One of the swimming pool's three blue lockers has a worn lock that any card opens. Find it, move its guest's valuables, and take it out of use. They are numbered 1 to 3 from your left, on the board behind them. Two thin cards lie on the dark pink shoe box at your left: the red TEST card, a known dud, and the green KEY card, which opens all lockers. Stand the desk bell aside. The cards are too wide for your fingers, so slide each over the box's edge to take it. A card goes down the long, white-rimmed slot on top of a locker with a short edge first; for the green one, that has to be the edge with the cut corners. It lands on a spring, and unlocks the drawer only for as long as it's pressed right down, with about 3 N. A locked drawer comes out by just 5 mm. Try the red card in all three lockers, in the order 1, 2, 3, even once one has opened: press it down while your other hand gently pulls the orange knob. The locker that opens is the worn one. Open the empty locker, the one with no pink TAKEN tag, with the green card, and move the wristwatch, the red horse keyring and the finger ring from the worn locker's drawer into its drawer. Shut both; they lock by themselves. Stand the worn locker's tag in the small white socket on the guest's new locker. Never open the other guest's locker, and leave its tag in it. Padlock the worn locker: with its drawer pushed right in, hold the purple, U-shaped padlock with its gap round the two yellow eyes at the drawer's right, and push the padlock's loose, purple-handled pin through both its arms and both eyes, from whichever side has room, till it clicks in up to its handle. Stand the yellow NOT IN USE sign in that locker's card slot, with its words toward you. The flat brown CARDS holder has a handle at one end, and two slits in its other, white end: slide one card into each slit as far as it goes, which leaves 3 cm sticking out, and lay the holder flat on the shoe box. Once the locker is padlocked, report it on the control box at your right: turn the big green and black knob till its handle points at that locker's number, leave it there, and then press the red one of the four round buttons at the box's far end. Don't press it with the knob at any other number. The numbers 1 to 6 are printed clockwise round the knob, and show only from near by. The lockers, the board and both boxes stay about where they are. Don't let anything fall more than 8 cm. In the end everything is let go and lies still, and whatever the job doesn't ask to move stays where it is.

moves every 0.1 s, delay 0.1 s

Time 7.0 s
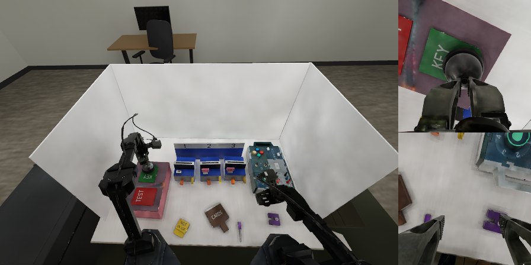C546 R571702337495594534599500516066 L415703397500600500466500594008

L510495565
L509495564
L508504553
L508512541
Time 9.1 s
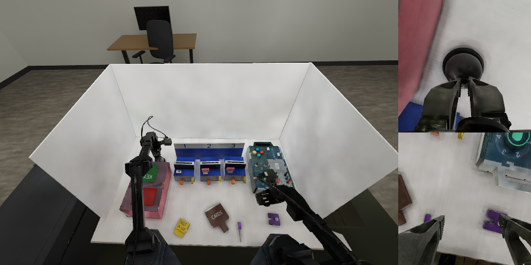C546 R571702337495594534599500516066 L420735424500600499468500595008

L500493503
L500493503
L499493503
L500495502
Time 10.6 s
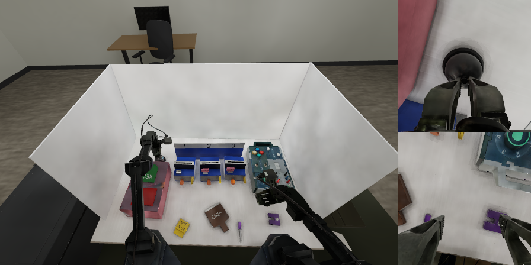C546 R571702337495594534599500516066 L420733426500600503468497595008

L501513496
L501513496498500500525
L501513496498500500525
L501512496498500500518
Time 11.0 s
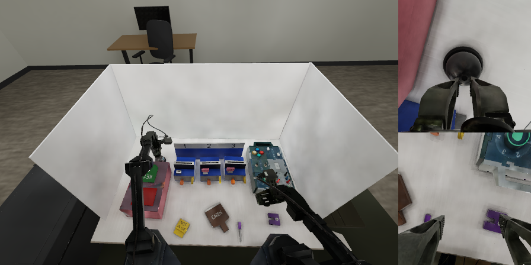C546 R571702337495594534599500516066 L420734426500600503467497595029

L501508496
L501506497
L500504498
L499502498
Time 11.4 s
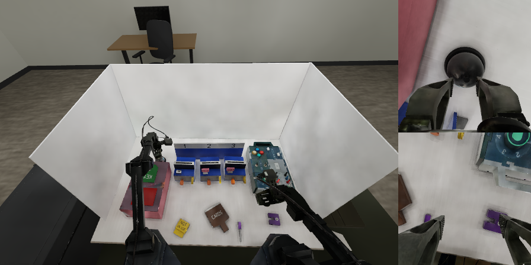C546 R571702337495594534599500516066 L421736426500600502468498595032

R485501501507489500500 L500477497503506501500
R471502501515477500500 L500452495507511501500
R459503500519469500500 L498431491510515502500
R456504500519468501500 L495426485511516503500
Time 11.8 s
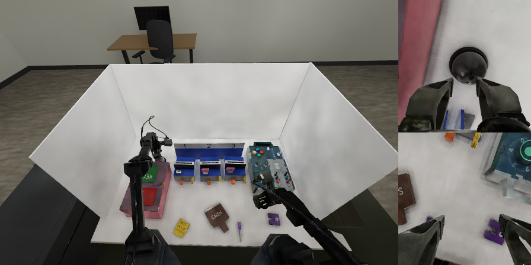C546 R563702337487588545593495537066 L421727423499600505479494598032

R454504499518468500500 L488449465505513502507
R453505499518468500500 L481470449500511501506
R449505499518467499500 L474486440497508501508
R448507498517468498500 L474491437496507500506
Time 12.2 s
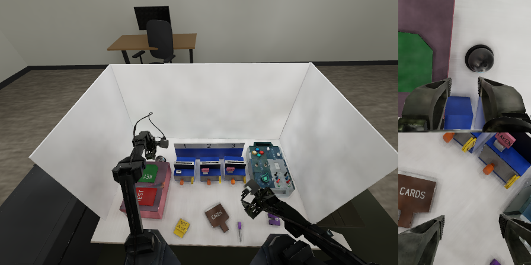C546 R546703338467577555570481569066 L417715407499600507495493600039

R445507498518469497500 L476493436496506500508
R444507498519469497500 L478494436497506500506
R441509497520470496500 L478495436497505500508
R438509498522470496500 L477497435498504500505
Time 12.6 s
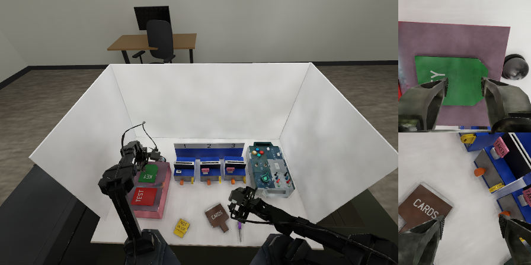C546 R526706337449566554536459584066 L409714385500600502504498600050

R435508500524474498492 L477497436499502500507
R434508501526475499492 L478498435499501500506
R432509501528477499488 L479500436499500500508
R432510501529479500492 L479503436499499500505
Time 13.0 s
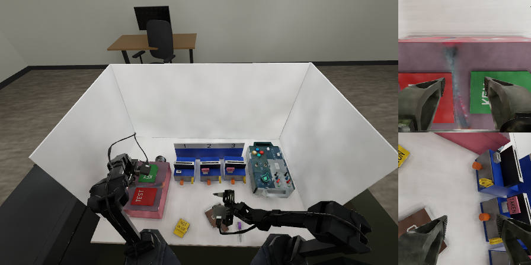C546 R506709338436555553509436576058 L402713365500600501507499600058

R432511500531482502488 L486516456
R433511500533484503491 L493527476
R435511499534487505488 L499527491
R436509498535489507492 L500522495
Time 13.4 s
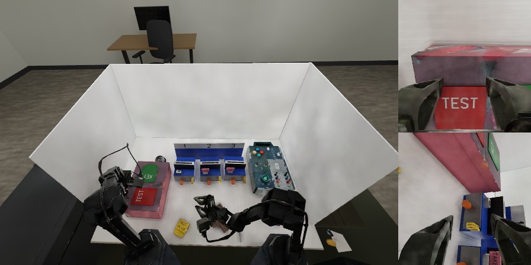C546 R483715338424535555492411545043 L397717353499600503506497600061

R439508498535493510489 L501514496
R441507498535495512492 L500509496
R462500498522497510500 L501507496
R482495498509499507500 L501506496
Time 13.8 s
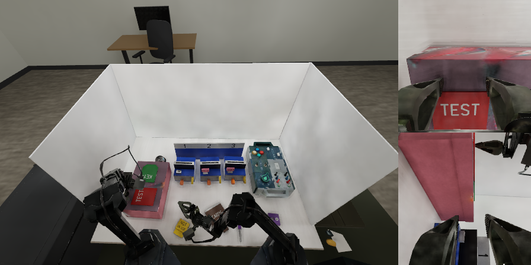C546 R463720338417505556497400504031 L397720353498600503506497600061

R493492499502500504500 L500506496
R496492499 L501506496
R497492498 L500505496
R497493498 L501505496
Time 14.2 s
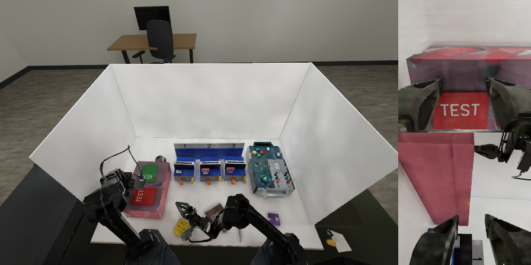C546 R461721339418500557499400500030 L397720353498600503506497600061

R496492498 L501506496
R497493499 L500505497
R498494499 L501505496
R499495500 L500504497
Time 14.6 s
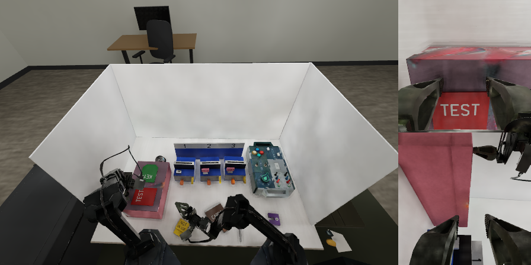C546 R460720338417500556500400499030 L397720353498600503506497600061

R499494501 L500505497
R499495501 L500505497
R500497501 L500505497
L500505497
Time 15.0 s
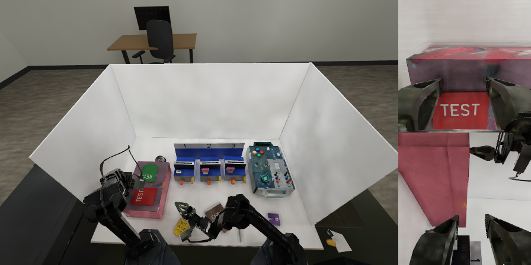C546 R460719338417499556501400499030 L397720353498600503506497600061

L500504497
L500504497
L500505497
L502502496
L504501496
L507501496
L510501497
L513501496
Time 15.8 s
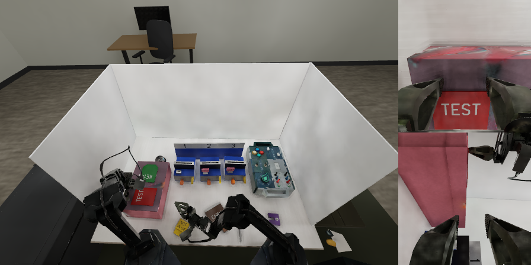C546 R460719338417499556501400499030 L397720352499600502506498600061

L516501497500498499500
L520501497500496499500
L523501497500495499500
L524501496499496499500
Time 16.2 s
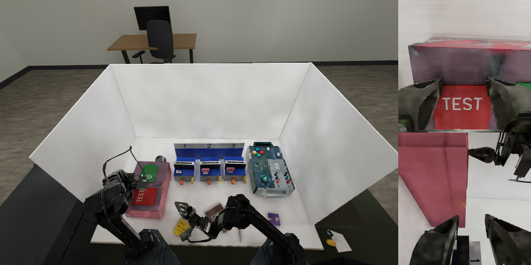C546 R460719338417499556501400499030 L402720351499600502501498600061

L524501496500496499500
L523501496500495499500
L523501497500495499500
L525501496500495499500
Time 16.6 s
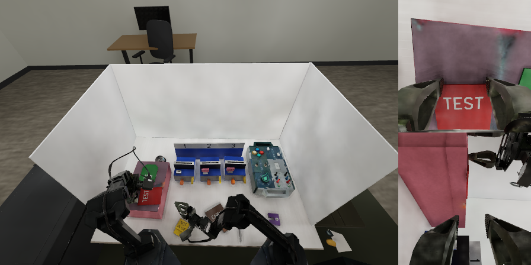C546 R460719338417499556501400499030 L409720349499600502495498600061

L526501496500495499500
L521502497499496499500
L514502498
L508501498
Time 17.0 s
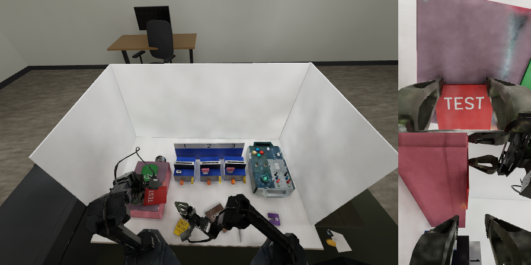C546 R460719338417499556501400499030 L416720348499600502490498599061

L505501499
R493500504 L504501499
R487501508 L503501499
R481501512 L503501498
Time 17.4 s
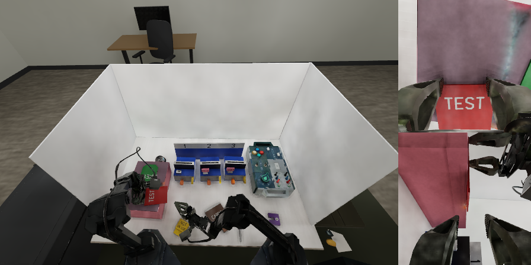C546 R458719339417499556501400500030 L416720348500600502489498599061

R481502515 L503501499
R482506515 L500494498
R482508515 L495486498
R488508510 L492479499
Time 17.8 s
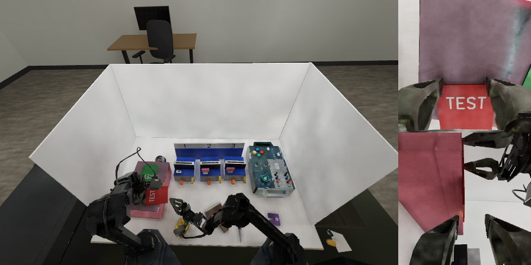C546 R451717343417498556502400500030 L417719347501600500490500599061

R495508505 L488476501
R499508502 L490481511502486501500
R499507502 L493489518502472501500
R499506502 L497493523501466501500
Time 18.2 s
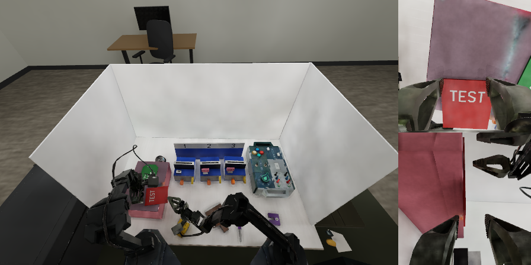C546 R450718344417498556502400500030 L416714347501600499478501598061

R499507501 L499495524501466501500
R501506502 L499496524500466501500
R500503501 L499496524501465501500
L499496524501465501500
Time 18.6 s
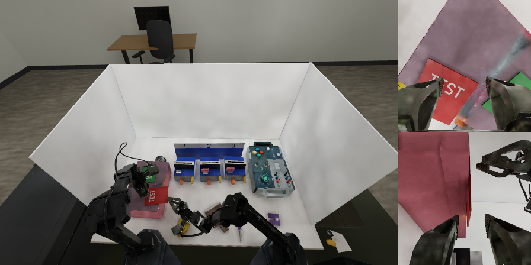C546 R450719345417499556501400499030 L417714354501600497432502574061

L499496524501466501500
L499495525501466501500
L498495525502465501500
L498495525502465502500
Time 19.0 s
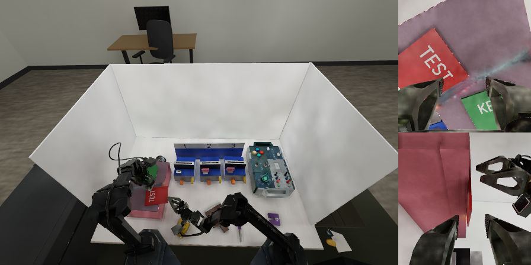C546 R450719345417499556501400499030 L418714360501600496407502535061

L499495524502465502500
L499495525502466502500
L498495525502465502500
L498495525502465502500
